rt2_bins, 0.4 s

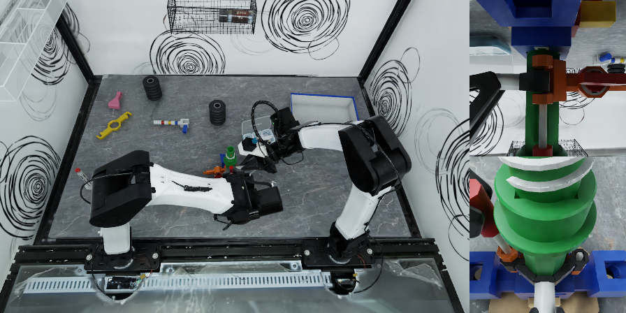R 255 -44 84, -13 81 -57, 99 16 1, 12. L 209 -1 137, 88 9 -46, -11 99 -1, 11. Camera -196 20 860, 53 -4 -85, -3 -100 3

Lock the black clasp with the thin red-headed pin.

0 128 128 128 128 128 128 255 130 126 124 127 130 128 255
